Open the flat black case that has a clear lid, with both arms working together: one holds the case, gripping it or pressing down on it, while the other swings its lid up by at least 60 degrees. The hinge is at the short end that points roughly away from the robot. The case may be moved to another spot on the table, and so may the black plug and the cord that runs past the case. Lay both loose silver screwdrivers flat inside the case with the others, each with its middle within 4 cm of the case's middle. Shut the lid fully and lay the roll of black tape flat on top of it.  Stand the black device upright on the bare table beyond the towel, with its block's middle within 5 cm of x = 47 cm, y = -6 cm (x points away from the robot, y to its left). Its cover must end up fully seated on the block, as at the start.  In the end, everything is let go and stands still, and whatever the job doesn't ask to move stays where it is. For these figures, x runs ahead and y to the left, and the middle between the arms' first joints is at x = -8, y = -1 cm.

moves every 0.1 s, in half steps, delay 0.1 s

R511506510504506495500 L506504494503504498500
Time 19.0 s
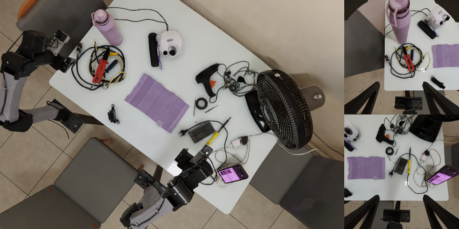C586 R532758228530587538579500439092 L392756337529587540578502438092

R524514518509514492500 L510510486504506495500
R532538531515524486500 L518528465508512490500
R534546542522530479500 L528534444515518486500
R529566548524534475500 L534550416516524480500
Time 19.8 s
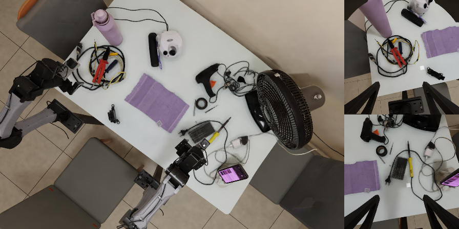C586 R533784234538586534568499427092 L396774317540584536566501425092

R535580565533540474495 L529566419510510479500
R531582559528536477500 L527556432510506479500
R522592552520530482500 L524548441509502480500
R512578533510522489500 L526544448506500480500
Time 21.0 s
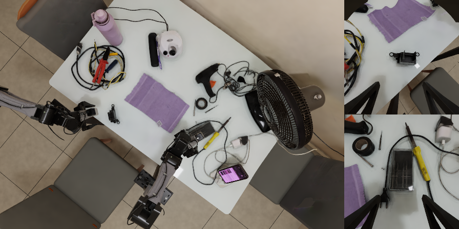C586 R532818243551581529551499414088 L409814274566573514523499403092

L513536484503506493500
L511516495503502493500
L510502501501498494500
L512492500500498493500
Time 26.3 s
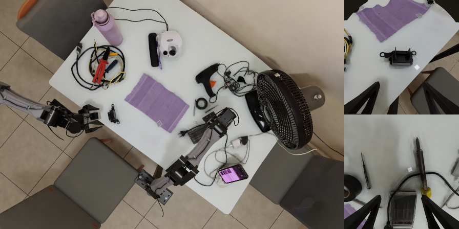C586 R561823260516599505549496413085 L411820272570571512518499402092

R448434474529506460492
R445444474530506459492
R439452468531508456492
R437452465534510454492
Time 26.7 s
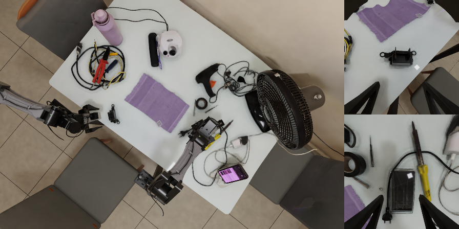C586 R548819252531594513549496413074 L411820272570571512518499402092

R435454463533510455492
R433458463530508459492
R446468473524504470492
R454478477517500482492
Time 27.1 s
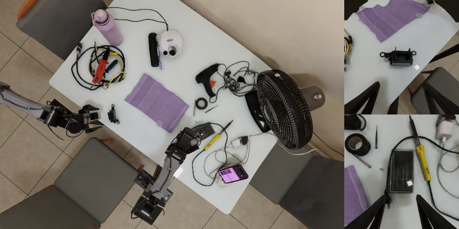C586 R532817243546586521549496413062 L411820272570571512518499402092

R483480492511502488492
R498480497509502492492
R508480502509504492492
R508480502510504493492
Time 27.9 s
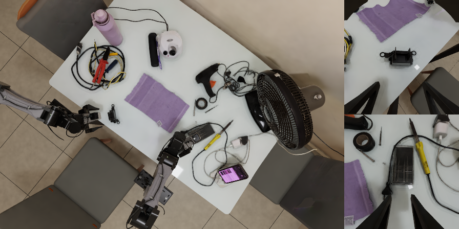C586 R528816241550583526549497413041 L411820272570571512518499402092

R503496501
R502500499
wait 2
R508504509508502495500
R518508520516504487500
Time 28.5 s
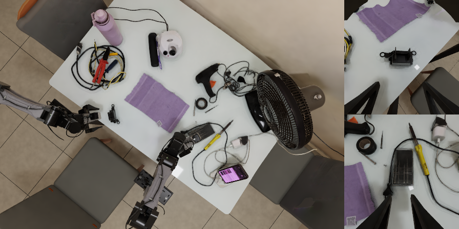C586 R528815242552581527549498413041 L411820272570571512518499402092

R516530518519504485500
R516546518521504484500
R507562507511502491500
R501568502501500497500
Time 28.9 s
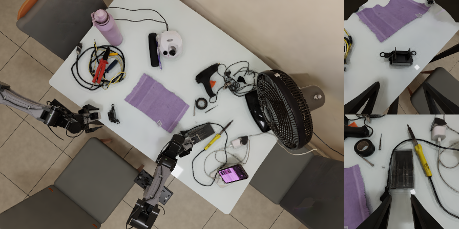C586 R529821241557577531547501412041 L411820272570571512518499402092

R498552501496500501500
R496540498494498502500
R496524501496498501511
R497518502496498501511
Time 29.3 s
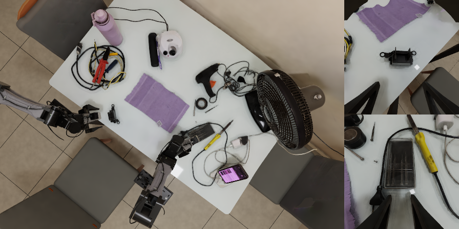C586 R529828240557577529546499411043 L411820272570571512518499402092

R494514506497498502521
R493514507495498503515
R491514508495498503522
R492512510495498503515
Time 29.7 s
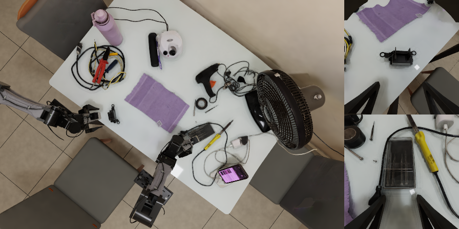C586 R529829240557577529546499411069 L411820272570571512518499402092

R493512512496498501518
R494508513496498501511
R493508514497498502506
R495504515
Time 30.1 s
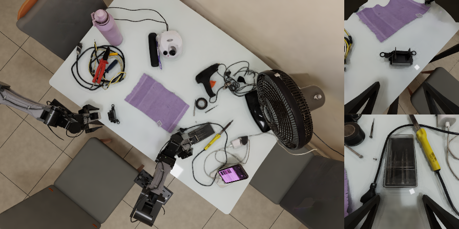C586 R528830240557577528546499411090 L411820272570571512518499402092

R497504514
R497504514
R497504514
R497504514
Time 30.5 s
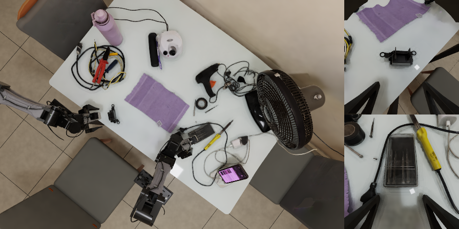C586 R528830241557577528546499411090 L411820272570571512518499402092

R499502510
R501500504
hold
hold
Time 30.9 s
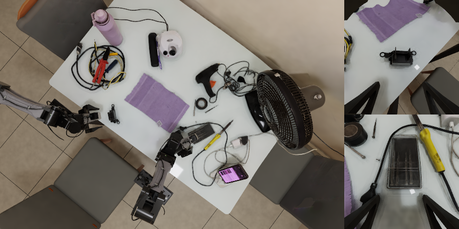C586 R528830242556577529546499411090 L411820272570571512518499402092

R498504497
R498504497
hold
hold
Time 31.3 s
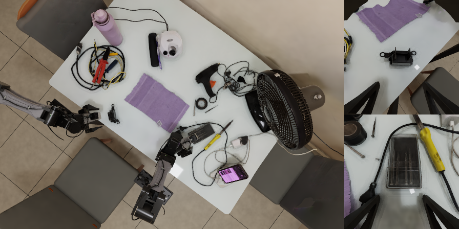C586 R528830242556578528546498411090 L411820272570571512518499402092

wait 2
R503498501 L513496494499504496500
R504498499499496498500 L525494486497510492500
R511494502 L545494488496514486500
R519492504 L562494488495516482500
R530490509 L567502497496512483500
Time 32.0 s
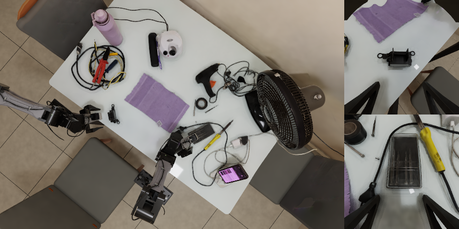C586 R528830242556578528547498412090 L413821272570571510516499401092

R535492513 L568502499497510485500
R535498513 L562502500497506485500
R532500513 L558500501497504485500
R525500510502498503500 L550496501497504485500
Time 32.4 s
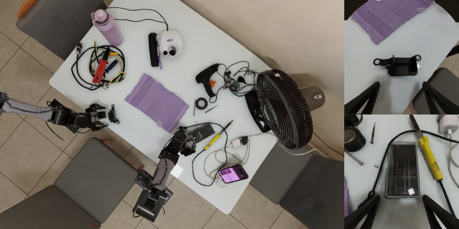C586 R533829244557578527547496412090 L418827274568572511515500401092

R521498510 L544496502498502487500
R514496510 L534494501501502490500
R509498506 L526496500500502493500
R506498506 L522490500499502491500
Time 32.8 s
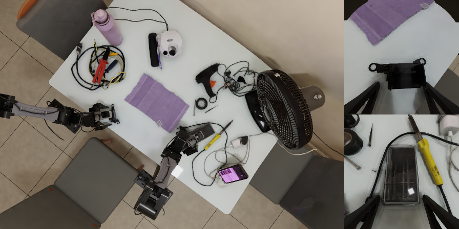C586 R535829244556578526546497411090 L421830275567573511516501401092

R506498506 L522488500499502491500
R506498506 L521486499498502489500
R505498504 L518486498499502491500
R505498504504498499495 L518486498499502491495
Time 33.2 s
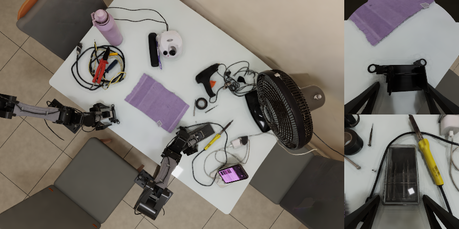C586 R535830244556579527547497412090 L421830275567573511515501401092

R503496505503498498495 L516488499499500491495
R503496505503500498492 L516488499500500493492
R502498503502500499492 L512492500499500496492
R501500502502500499492 L507494500501500497492
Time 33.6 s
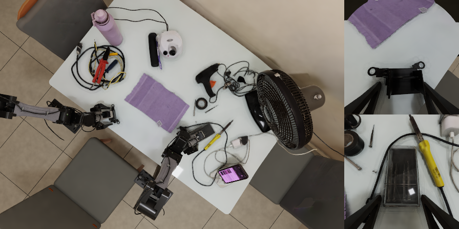C586 R536829245556578528547498412082 L423829275569572511515500401084

R500500500500500500492 L506494501499500498492
R500500500500500500492 L504496499499500498492
R501502497500500500492 L503496498499500498492
R501502497500500500492 L503496498499500498492
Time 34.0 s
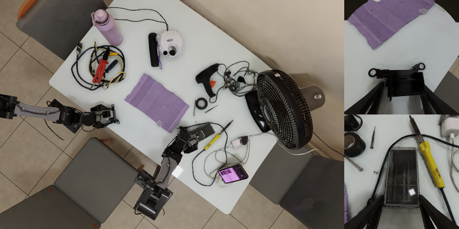C586 R536829245556578529547498412070 L423829275569571511515500401072

R499502498500500500492 L502498499500500500492
R499502498500500500495 L502498499500500500492
R499502498500500500495 L502498499500500500492
R499502498500500500506 L502498499500500500495
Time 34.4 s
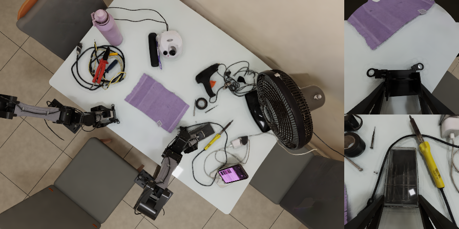C586 R536829245556578529548498412069 L423829275570571510515499401066

L502498499500500500495
R492504491498498501500 L491498504502498506506
R484504487497496502500 L480498506503498512500
R470504472496490505500 L477476508503496515500
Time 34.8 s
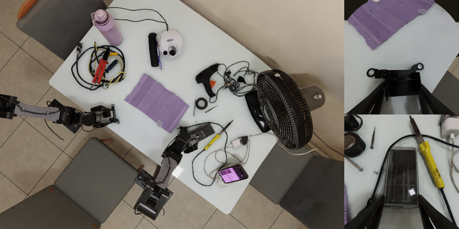C586 R536829245556578529548498412069 L423829275569572510515500401066

R456504457493486507500 L478456507504496514500
R441504443491482508500 L509428506501498502500
R436504439489482509500 L535412506500498493500
R432504437490480511500 L556420516499498491500
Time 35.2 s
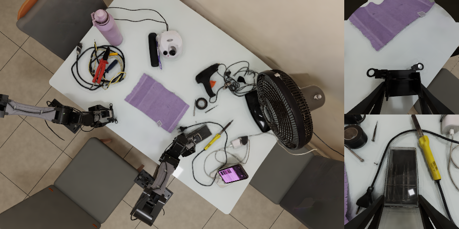C586 R531829240554578532553498415069 L423822275567573511515500401066

R431504435489480512500 L570430526498500489500
R435504437483482518500 L576448539500498493500
R440504441478484524500 L580456539501500494500
R452498452471488533500 L596450540500500488500
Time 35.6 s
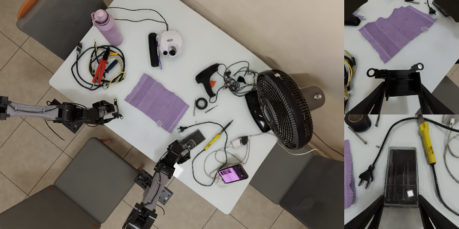C586 R523828233548581534559499419069 L431815281566574514520501402066

R461488459466492539500 L612442544501500483500
R469476470463496546500 L625448552501500483500
R475472476461496547500 L628458557501500483500
R479470478461496547500 L630466564500500486500
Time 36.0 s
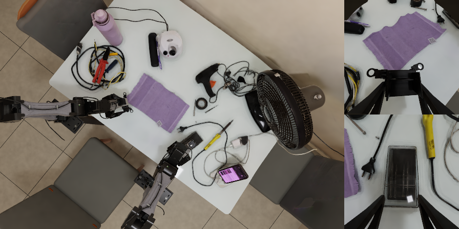C586 R521824231535590525561498421069 L445812289564575516523501403066

R479468478463498546500 L628470565501500487500
R483468485467498541500 L628470565501500487500
R488468489469498537500 L628472565502500489500
R494472494479498526500 L625476564501500490500
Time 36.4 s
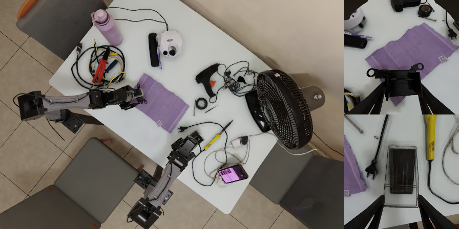C586 R524818233519597513561498421069 L463812300563576518526500404066

R502476499488500518500 L622480566500498493500
R493484493490500511500 L614488564
R488490489492500510500 L605496563498498501500
R484492487492498510500 L599506560
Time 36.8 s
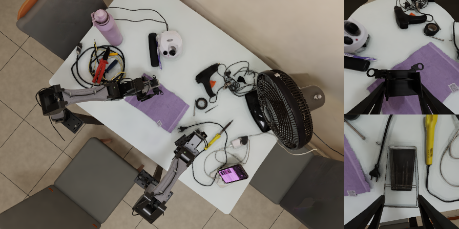C586 R526815235515598510561499421069 L484810311566573520529500404066

R484492487494498509500 L596510557498500501500
R484492487494498509500 L587522553
R484492487494500509500 L582530549499502498500
R487494487493500507500 L571536542
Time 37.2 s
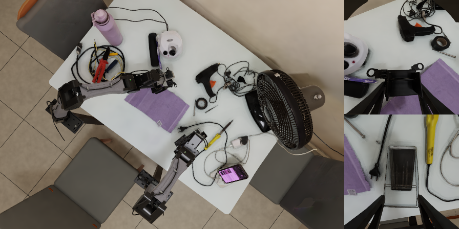C586 R526815235513599509562499421069 L501813321566572521530500405066

R491496489494500506500 L563536538
R492500491 L547530529499502498500
R494502494 L534520523
R498502497 L518510512
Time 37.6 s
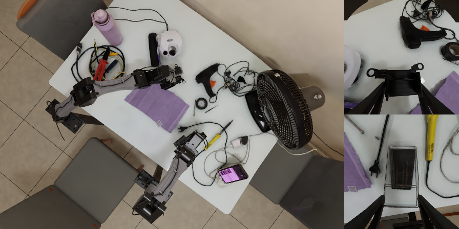C586 R525814234511599507562499421069 L510819327566572521531500405066

L513500508
L509494506
L506492506
L506494506
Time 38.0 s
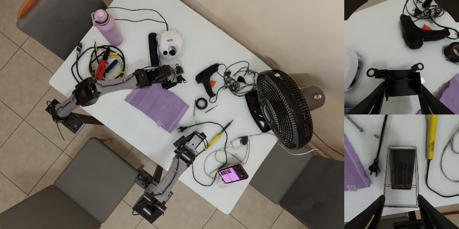C586 R524814233510599506562499421069 L511821327566572521531500405066

L506494506
L506496506
L502498503
hold
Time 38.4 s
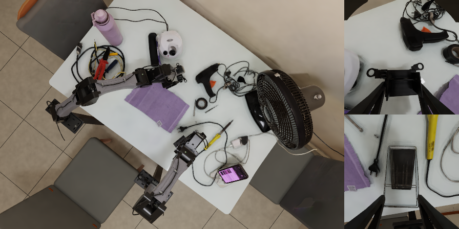C586 R524814233510599506562499421069 L512820328567571521530500405066

L499504498
L499504498
hold
hold
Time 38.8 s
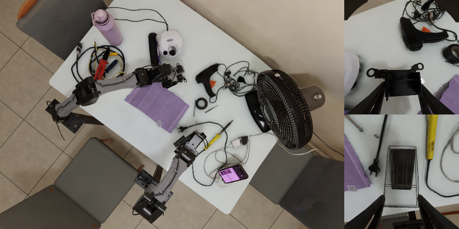C586 R524814233510599506562499421069 L512820328567571520530499405066

hold
hold
R501500502502500499520
R501500502502500499520
R500500500500500500512
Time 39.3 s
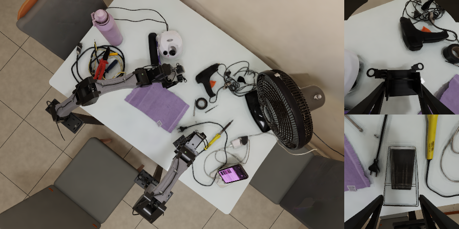C586 R524814233510599506562499421082 L512820328567571520530499405066

hold
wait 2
R507502507508502490500 L503508501
R515502516514504481500 L506514501501498497500
R518506517526506466500 L507524503
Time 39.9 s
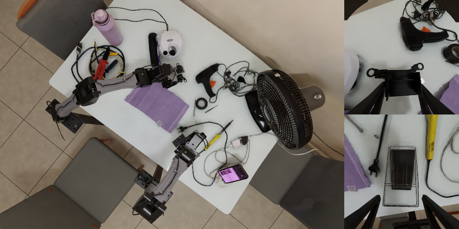C586 R524815234511599507562499421088 L512820328567572520530499405066

R520500516535508455500 L509530503503498493500
R515496512542510444500 L508534502503498493500
R514494517546510439500 L506540501
R511494514548510438500 L502538499502498499500
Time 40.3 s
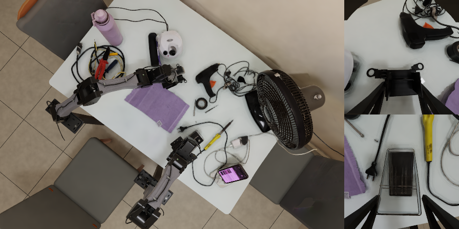C586 R524819232526595519561499420088 L512824328567572520530499404066

R514492515551512438500 L499534498
R514484515553514439500 L500522500
R515480516556514440500 L503512501
R511484517550512448500 L503508501501498497527
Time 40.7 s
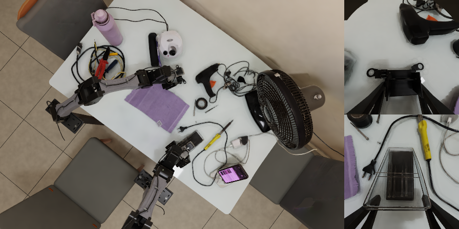C586 R521825230548581534560498420088 L512828328566572520530499404066

R508488516545508459500 L503508501501498497527
R508494516532506472500 L500510500502498499516
R507502510522506483500 L497514499
R507502507512506490500 L494516499
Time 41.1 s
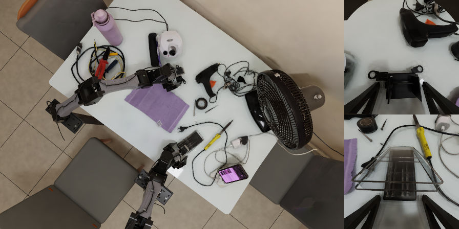C586 R519830229559569543560498420088 L513827328568570521530499404091

R506506501507506493500 L492518498
R503500498506504494500 L488506496
R502500496504504495500 L488490496
R499500496502504496495 L475466488498500501500
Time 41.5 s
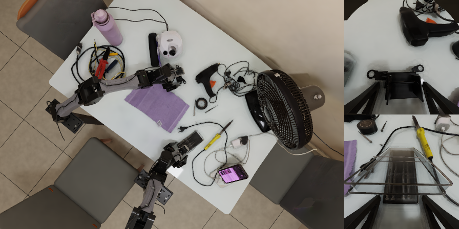C586 R520831230560567544560498420088 L512829328567571520530499404091

R501500494502504496495 L465442482498502501500
R501500494502504496492 L471404455501516490495
R501500494502504496492 L482376433503528479495
R501500494502504496492 L511360388507552462492
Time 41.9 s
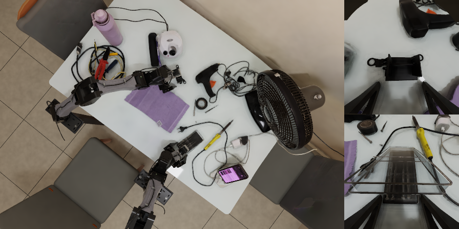C586 R520831230561567544560498420079 L506829326565573519528499404088

R501500494503504498492 L539352351508572447492
R501500497502502499492 L548382314504586447492
R501500497500502500492 L542412294499594455492
R499500498500500500492 L531438287492596465492
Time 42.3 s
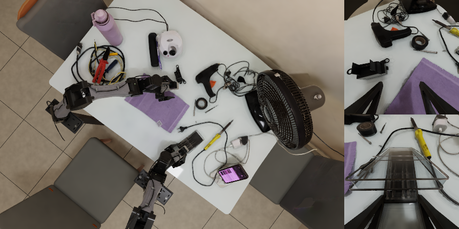C586 R520831229562565544559499419069 L509818305578562497498497400077

R499500498500500500495 L521452286487596473492
R500500500500500500495 L514470298480588477492
R500500500500500500506 L513490308475582483492
L519506335477566486492
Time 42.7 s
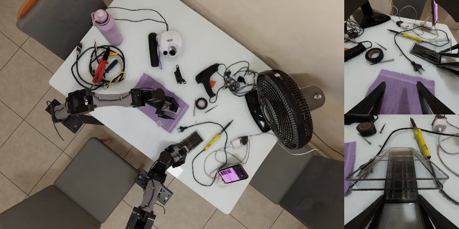C586 R520831229562565543558499419068 L512816274575552460457493410066

L521512360479554490492
L525508395486536490492
L529504424492524491492
L523498447495516492492
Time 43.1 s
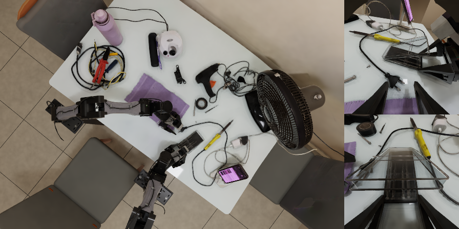C586 R520831229562565543558499419068 L515823254564547439437486423054

L517494460496512493492
L510488472497510495492
L509482477496508493492
L507480481497508495492
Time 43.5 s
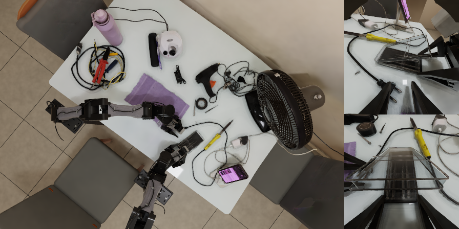C586 R520831229562565543558499419068 L517826250563546437435487425042

L505480482497508495492
L505480482497508495492
L505480482497508495492
L504484483496506498492
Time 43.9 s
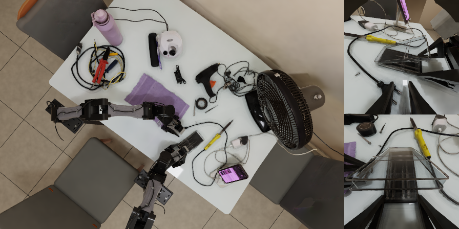C586 R520831229562565543558499419068 L518825250563545437435487426031

L500490488497506499492
L497498495498504501492
L497504499499502503492
L497506502499500503492
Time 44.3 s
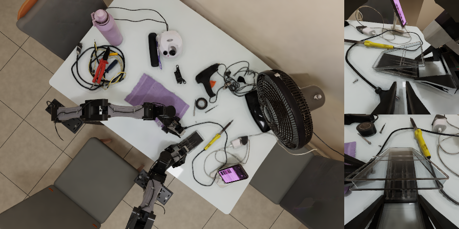C586 R520831229562565543558499419068 L518822248562543434432488428019

L498508504501498502492
L498506504501498502494
L498504504501498502495
L497504502501498502495
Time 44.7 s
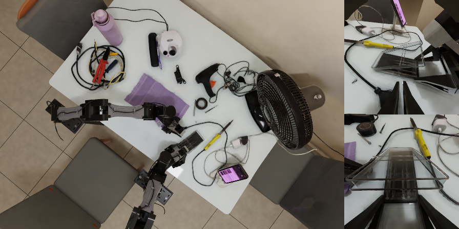C586 R520831229562565543558499419068 L518823248562543434432487428008

L497504502501498502495
L498504504
L497504502
L498504504
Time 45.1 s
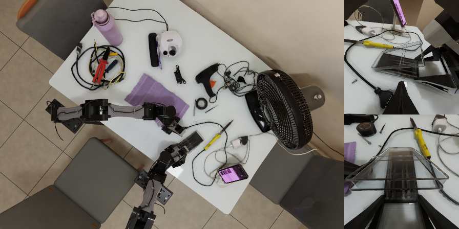C586 R520831229562565543558499419068 L518823248562543434432487428000

L501506494
L504508488501496504500
L511508473501494504500
L518510462501494504500
L524508453501494504500
L532504453499494503500
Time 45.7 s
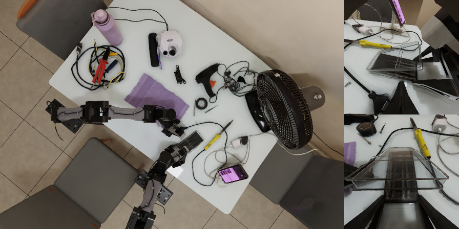C586 R520831229562565543558499419068 L519824244561544435432487428000

L529496460498494501500
L524492468499496498500
L525480486498492497500
L531470499496488493500
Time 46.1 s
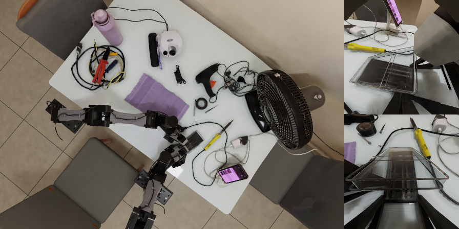C586 R520831229562565543558499419068 L521825236561544434432488428000

L544454512493480490500
L552438518491472487500
L566418524489466476500
L572406530489464469500
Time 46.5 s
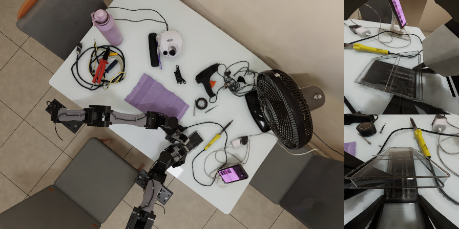C586 R520831229562565543558499419068 L524823238565544439437486423000

L575400535491460461500
L578398540492458458500
L579404544492458455500
L575414546492458455500
